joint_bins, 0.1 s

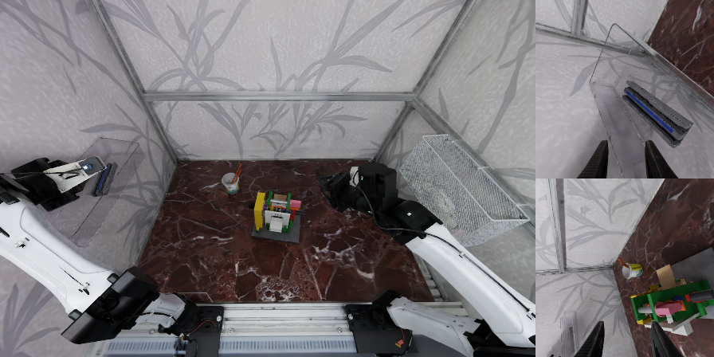R joints 29 67 68 -30 -4 78, 319 -115 322, 74 48 -48, -31 -39 -87, 42. L joints 57 89 121 -76 38 103, 268 533 433, 82 15 -55, -46 -38 -80, 33. Camera -51 61 800, 64 -1 -77, -1 -100 0

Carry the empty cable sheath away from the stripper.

128 128 128 128 128 128 115 129 127 133 126 131 126 92
